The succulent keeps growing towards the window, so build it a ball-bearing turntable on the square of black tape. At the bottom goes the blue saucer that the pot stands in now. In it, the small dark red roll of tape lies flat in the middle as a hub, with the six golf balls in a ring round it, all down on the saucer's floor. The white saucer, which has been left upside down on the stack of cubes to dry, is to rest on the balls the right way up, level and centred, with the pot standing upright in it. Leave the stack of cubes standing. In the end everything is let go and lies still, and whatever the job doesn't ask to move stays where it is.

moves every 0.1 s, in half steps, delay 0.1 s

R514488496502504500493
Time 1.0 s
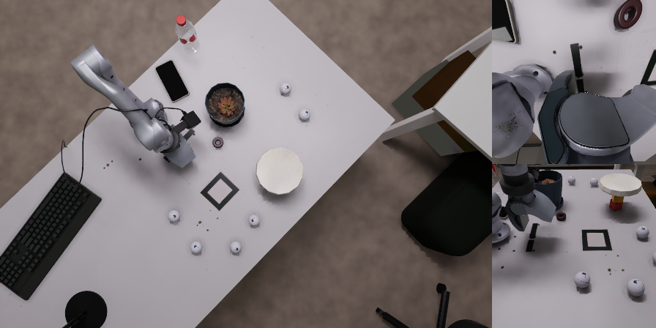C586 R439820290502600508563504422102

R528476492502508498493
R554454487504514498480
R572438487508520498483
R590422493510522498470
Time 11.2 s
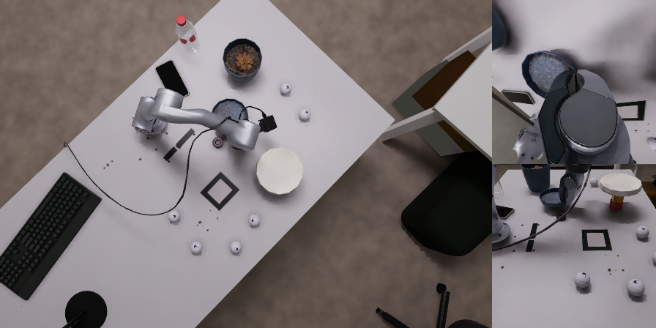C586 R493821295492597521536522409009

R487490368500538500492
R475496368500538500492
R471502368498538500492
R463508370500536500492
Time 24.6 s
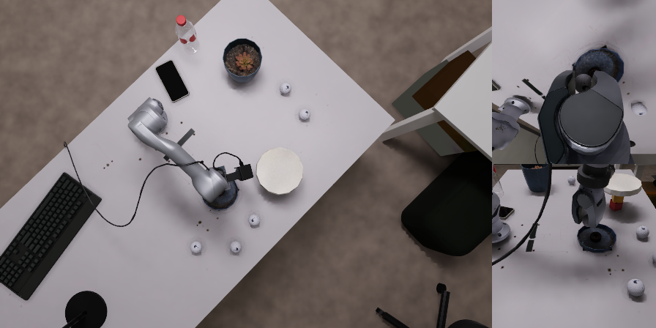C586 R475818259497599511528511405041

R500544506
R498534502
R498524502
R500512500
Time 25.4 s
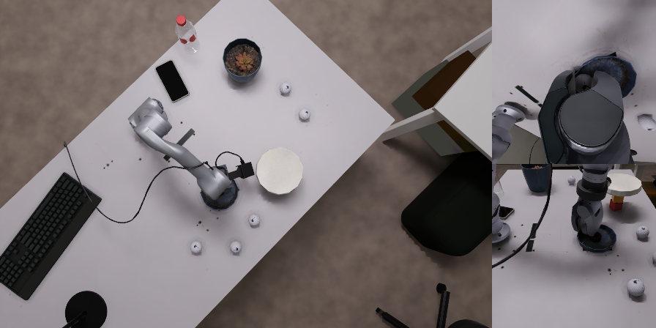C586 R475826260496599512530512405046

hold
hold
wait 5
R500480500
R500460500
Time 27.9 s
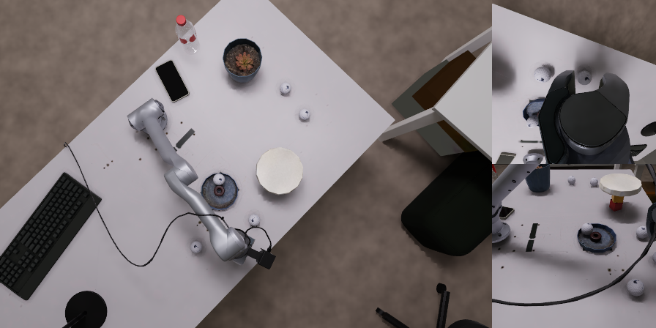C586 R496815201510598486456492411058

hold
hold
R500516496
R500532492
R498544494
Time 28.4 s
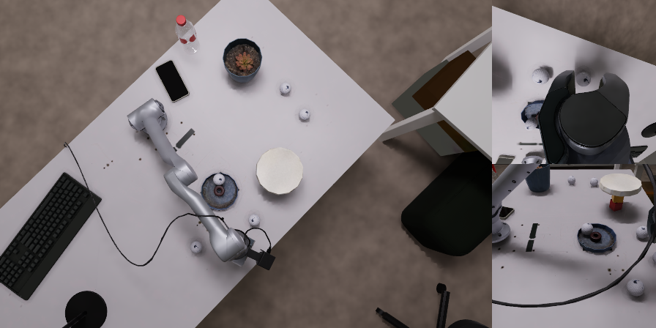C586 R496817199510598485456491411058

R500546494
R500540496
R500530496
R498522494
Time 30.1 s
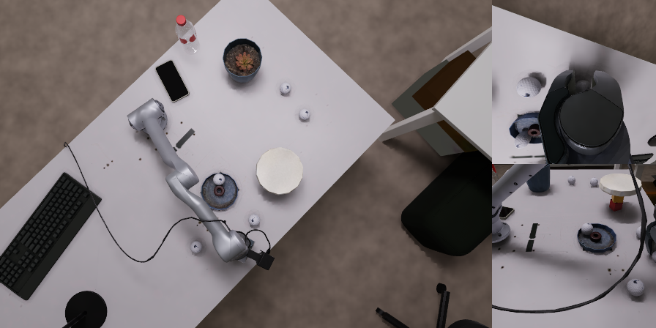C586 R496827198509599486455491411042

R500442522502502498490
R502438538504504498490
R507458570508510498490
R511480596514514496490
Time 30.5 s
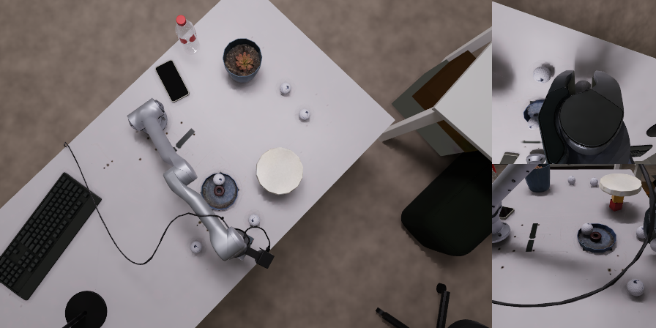C586 R495816206510599489451495413042

R505494620518514498490
R497494628518514500490
R487496632518514502490
R479498628516516502490
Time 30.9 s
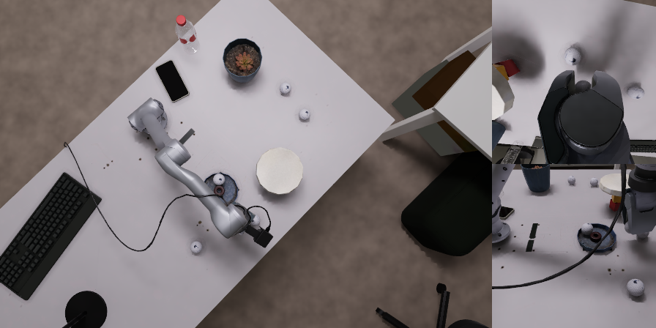C586 R495815228510600499442505419042

R475500608514512502490
R475502592512508502490
R483522560506506502490
R490538536504504502490
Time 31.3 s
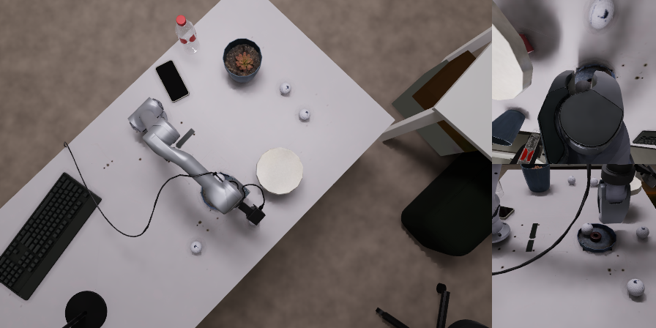C586 R490816250509599508434512425042

R492544518
R498542506
R498534502
R498526504
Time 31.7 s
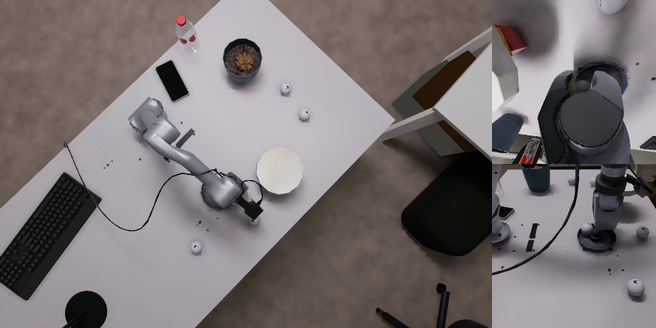C586 R490824251508599509434512426042

R500514502
R500506502
R500502502500500500514
R500500502500500500507
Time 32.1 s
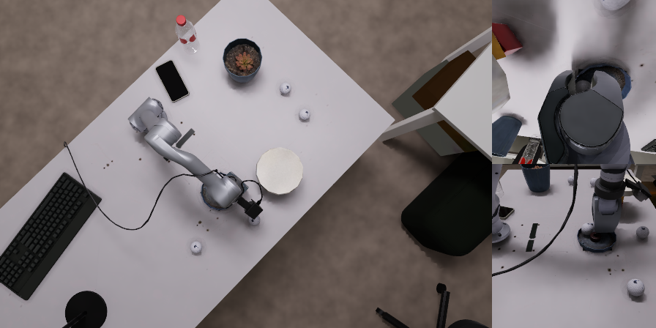C586 R489826252508599509434512426042

R500500502500500500505
hold
hold
hold
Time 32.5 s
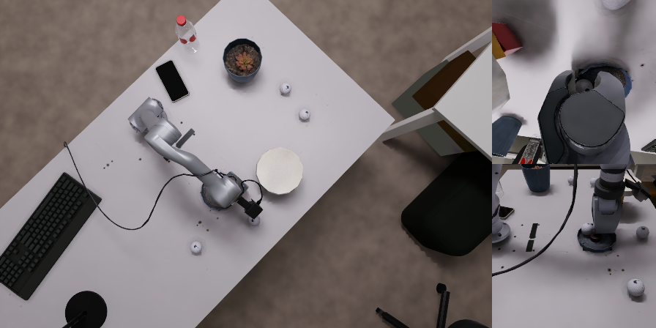C586 R489826252508599509434512426049

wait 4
R500480500
R500458500
R500446478498506498500
R498446462498512500500
R489466428496524500500
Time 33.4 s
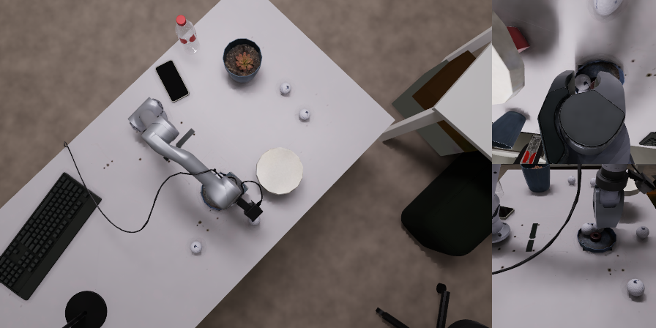C586 R489818250508599509432512428049

R483488404496530500500
R463496388496538502505
R455496380496542502505
R443498379496542502506
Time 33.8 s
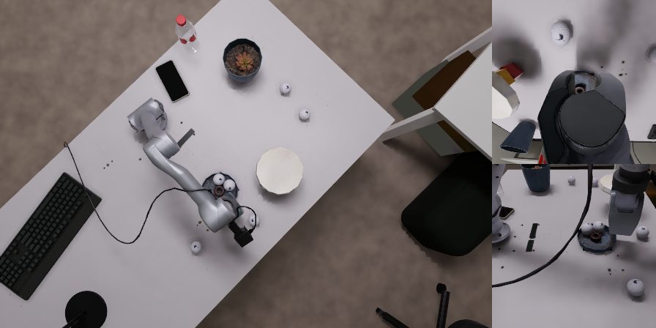C586 R485815230509600504417509446051

R435500383496540502500
R425500389496540502505
R419500393494540500500
R423502413496536500500
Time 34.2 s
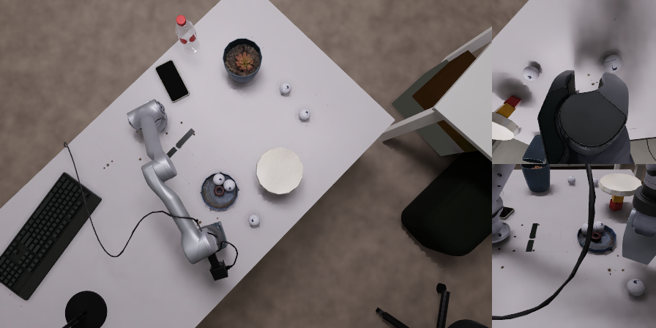C586 R471814207508600498404507472058

R429502433498530502500
R450502456498520502500
R466502472498512500500
R484502488
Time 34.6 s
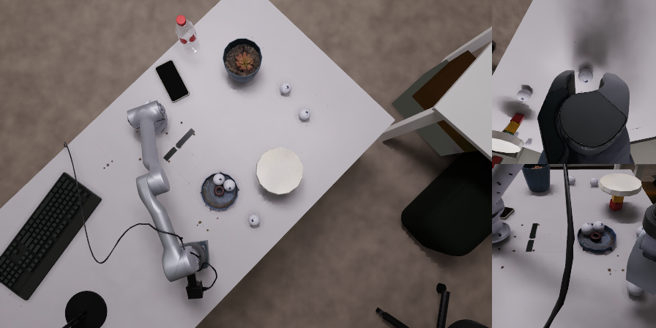C586 R459814195507600494401506490059

R492502496
hold
hold
R500516498
R502534498
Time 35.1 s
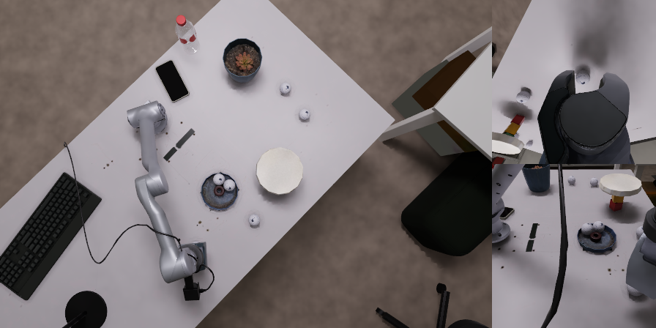C586 R458815194507600494401506491059

R502544500
R502546500
R502538502
R502532502
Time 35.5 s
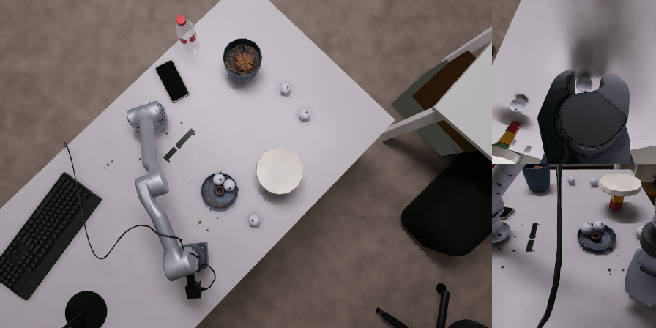C586 R459823193507600494401506491059

R498522500
R496518500
R496510500500500500460
R496504500500500502460
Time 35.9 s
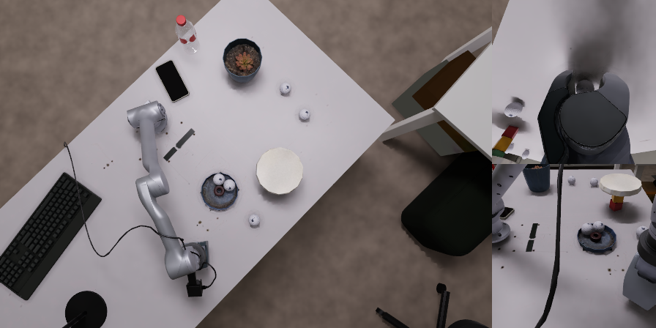C586 R459827193507600494401506492052

R498500500500500500460
R500498500500500500460
R500500500500500500460
R498500500500500500460
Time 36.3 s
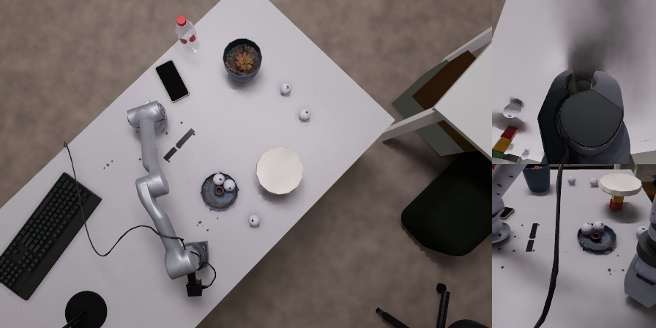C586 R458828193507600494401506492042

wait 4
R498478500
R498456502
R512442510500498500490
R524442522500496498490
R552462545500492498490
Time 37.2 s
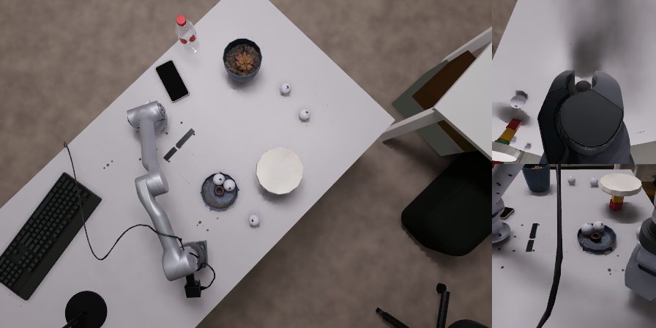C586 R459819195507600495401506491042

R569482563502488498490
R583494587504484496490
R585496601504484496490
R579496613506482498490
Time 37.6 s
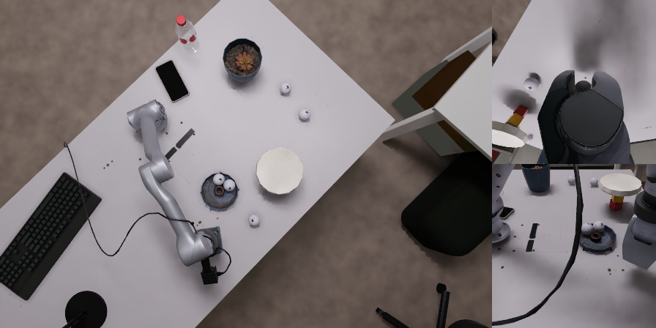C586 R473815209509600497402509483042

R573498617506480498490
R557500609506484498490
R543500600506486498490
R525518568502490498490
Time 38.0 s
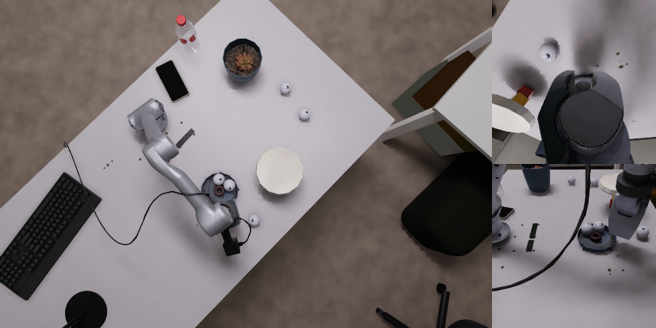C586 R486815232511599502405511472042

R516536542502494500490
R504546522
R502546508
R500536504
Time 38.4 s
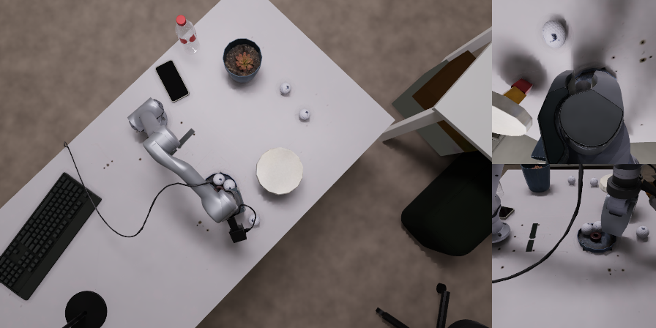C586 R489822239511599503406512469042

R500526504
R500514502
R500506502
R502502502500500500514
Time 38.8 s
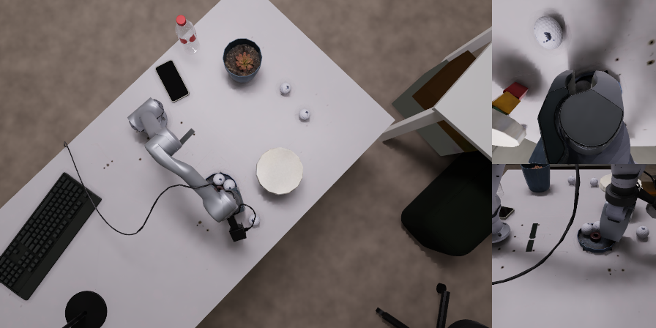C586 R488826239511599504406512469042

R502502502500500500507
R500502502500500500505
hold
hold
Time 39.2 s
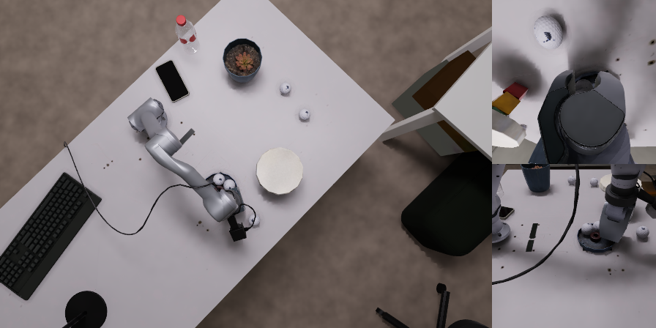C586 R489826239511599504406512469049

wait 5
R500480500
R500460500
R514444486496484498500
R524442478494470498500
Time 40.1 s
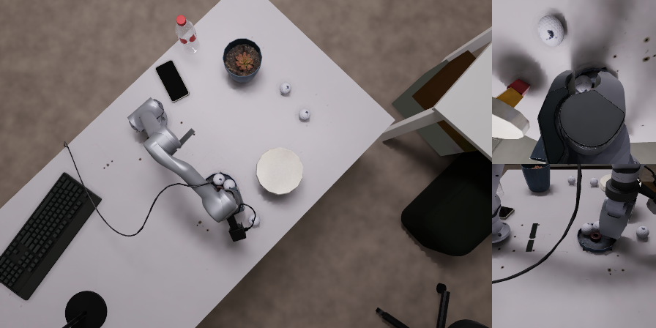C586 R488821239511599504407511466049

R538464464492450498505
R546486454492434500505
R550496455492426500507
R552498455490420498505
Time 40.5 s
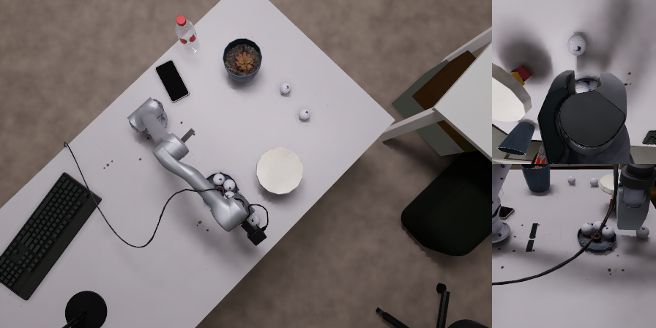C586 R496815232510599504429509430054

R544502464492432500505
R534504474494446500500
R524502484496464500500
R514500488496478500500
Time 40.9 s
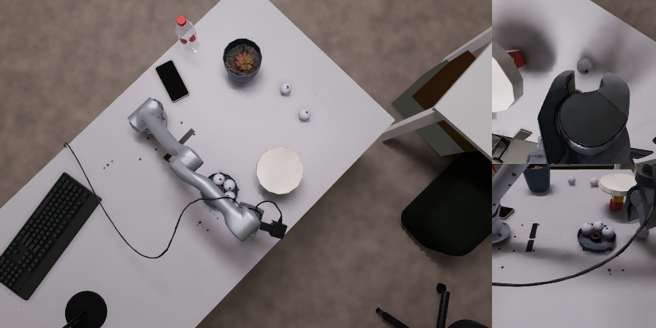C586 R504815226509600503469506405059

R508500494498488500500
hold
hold
hold
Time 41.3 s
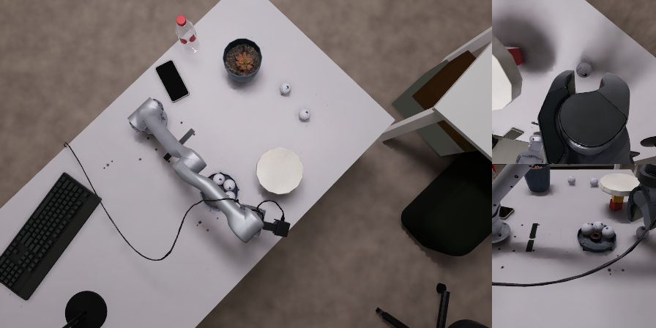C586 R506815225508600503475505403059

hold
R500516498
R500532498
R500542500
R500544500
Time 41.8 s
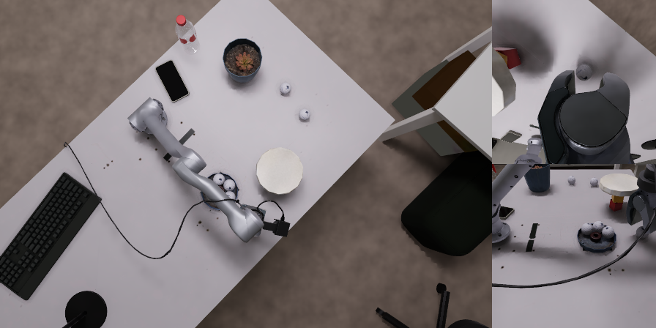C586 R506820225508600502476504403059

R500536500
R500528502
R500522498
R498518496
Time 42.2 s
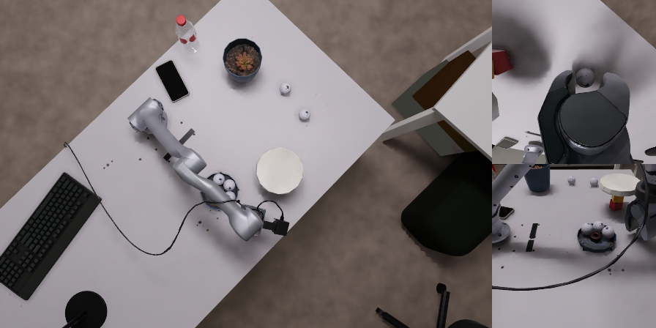C586 R506826224508600502476504403059

R500508496500500500460
R498504498500500500460
R498500498500500500460
R498500498500500500460
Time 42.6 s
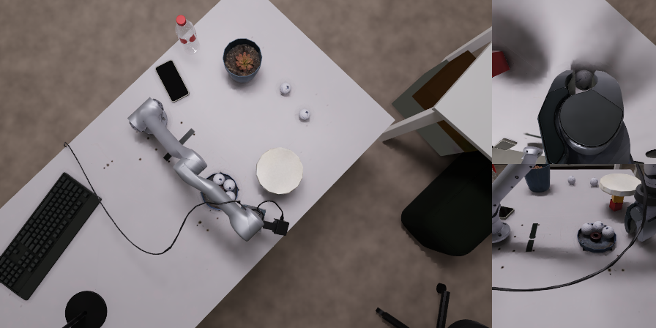C586 R506828224508600503476505403042

R500500498500500500460
R500500498500502500460
hold
hold
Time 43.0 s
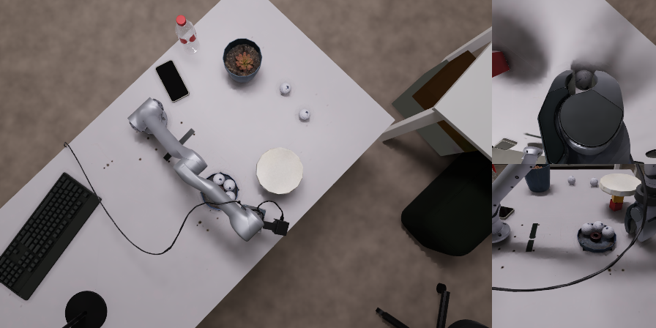C586 R506828224508600503476505403042

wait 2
R498480500
R496462500
R486444498498490500490
R472438502498478502490
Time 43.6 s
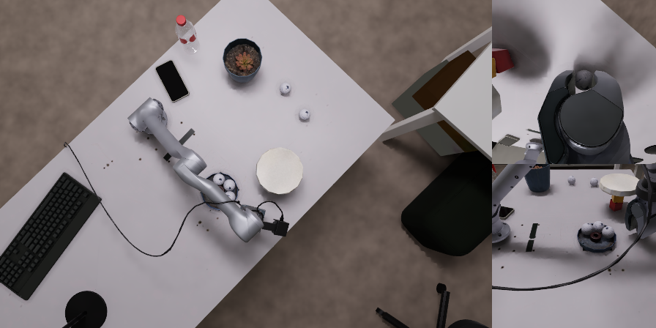C586 R505823225507600503477505403042

R446456511500460504490
R426480519502444508490
R406492533504434510490
R400492543506426508490
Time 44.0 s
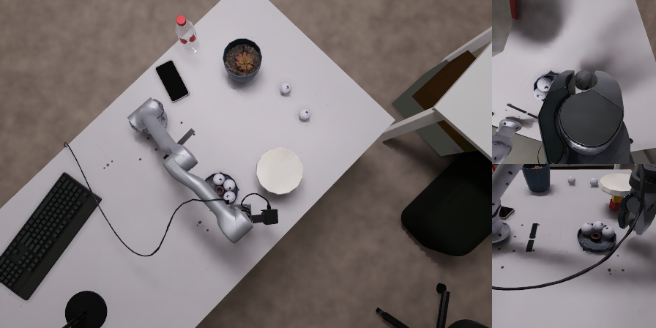C586 R493816228501600505513505401042

R412496543508440506490
R430500537508454506490
R456522524504472504490
R478542514502488500490
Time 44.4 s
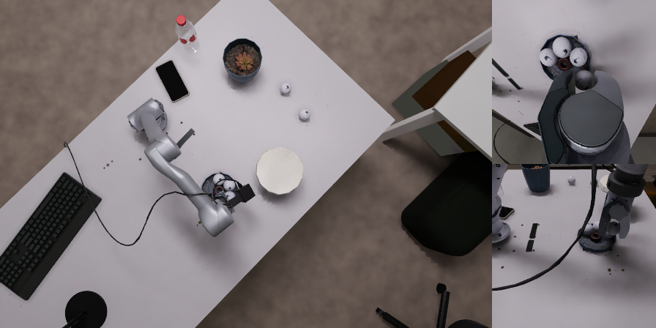C586 R476816235494599509552511415042

R490544508502494500490
R496538504
R500530502
R498524504
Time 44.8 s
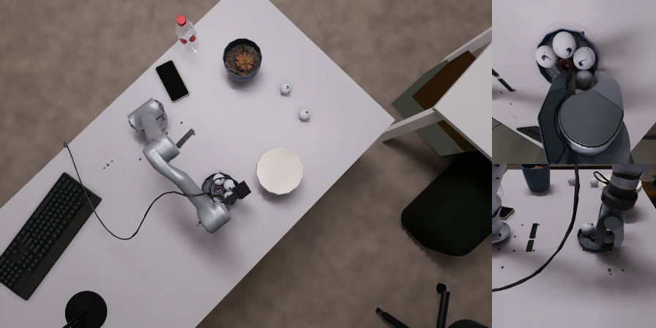C586 R474824237494599510555512418042

R500512502
R500504502
R500500500500500500514
R500500500500500500507
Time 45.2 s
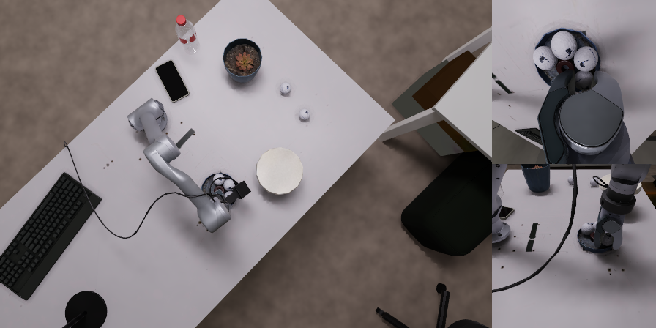C586 R474826237493599510555512418042

R502502500500500500505
hold
hold
hold
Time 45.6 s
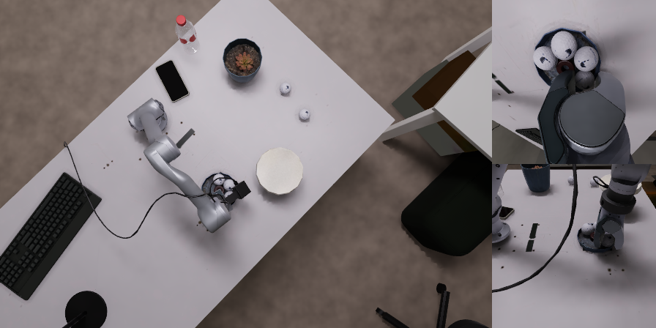C586 R474826237493599510555512418049

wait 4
R500478500
R500456500
R514432506498496498500
R528418512496494498500
R552412529490490496507
